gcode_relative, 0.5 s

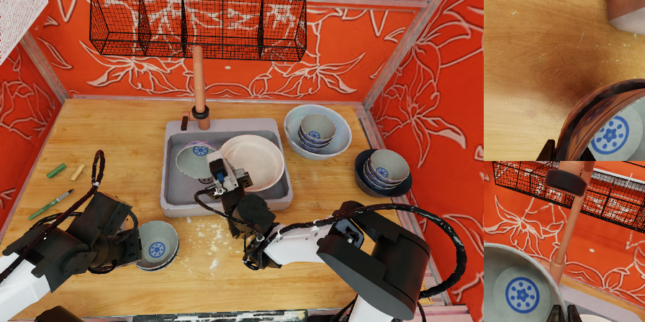R 359 7 203, 95 30 13, 25 -92 29, 6. L 174 203 78, 25 -18 -95, 20 -95 23, 17. Camera 0 0 717, 56 -7 -83, -3 -100 7

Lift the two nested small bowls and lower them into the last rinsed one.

T1 G91 G1 X-49.6 Y17.4 Z-24.4 A3.4 B18.8 C-3.9 S0.0
T2 G91 G1 X22.7 Y62.8 Z29.2 A0.8 B-0.4 C0.0 S0.0
